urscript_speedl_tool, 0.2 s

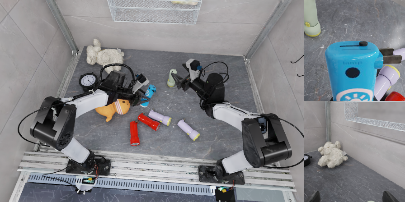R 126 600 509, -67 0 74, 74 -7 67, 73. L -23 722 438, 82 54 18, 36 -25 -90, 37. Camera 840, 0 87 50, 100 -1 0

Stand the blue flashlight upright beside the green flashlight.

speedl(in_tool([0.055, -0.084, -0.051, 0.65, -0.12, -0.07]), a=5) # right
rq_move(55) # right
speedl(in_tool([0.036, 0.055, 0.013, -0.38, 0.56, 0.34]), a=5) # left
rq_move(255) # left
